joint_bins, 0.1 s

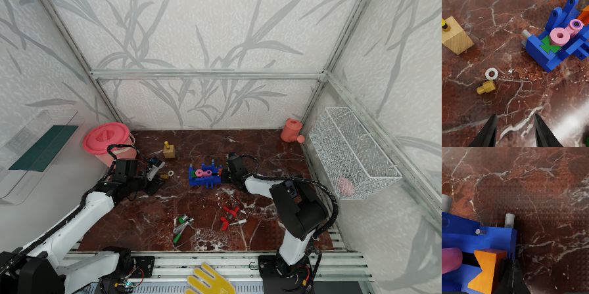R joints 29 105 53 4 -1 25, 391 -83 36, 58 35 -74, 17 -94 -30, 0. L joints -8 69 44 -26 17 21, 308 211 126, 55 -38 -75, -57 -82 0, 36. Camera -53 -57 797, 64 0 -77, 0 -100 0

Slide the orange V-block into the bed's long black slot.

128 128 128 128 128 128 0 128 128 128 128 128 128 99
